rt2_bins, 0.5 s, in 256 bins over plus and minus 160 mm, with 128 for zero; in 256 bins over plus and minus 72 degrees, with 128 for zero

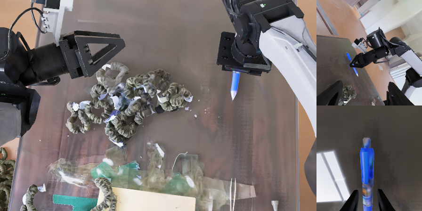R 471 -122 15, 7 3 -100, -15 -99 -4, 31. L 451 115 174, 34 -94 -4, -52 -22 82, 73. Camera 142 10 840, 28 4 -96, 2 -100 -4

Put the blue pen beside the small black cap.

0 127 127 128 128 128 128 218 128 128 128 128 128 128 52
